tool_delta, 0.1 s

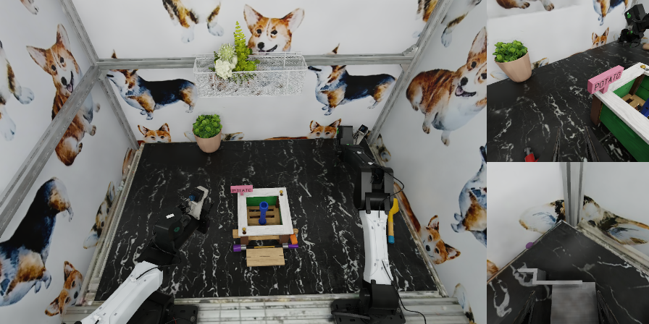R 496 849 798, 60 54 59, 68 5 -73, 62. L -124 702 423, 44 27 86, 88 7 -47, 24. Camera 891, -1 76 64, 100 1 0

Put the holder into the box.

R483504508499495496501 L500500500
